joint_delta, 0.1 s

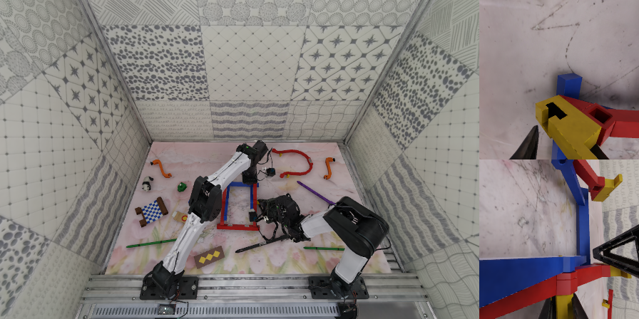R joints 40 101 29 43 1 -70, 323 -45 36, 68 53 -50, 58 2 81, 18. L joints -37 147 140 -73 -5 53, 438 4 55, 18 -4 -98, -98 -3 -18, 41. Camera -118 57 881, 64 -1 -77, 0 -100 0

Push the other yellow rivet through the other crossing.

R497499497503506498482 L521419418485493447501
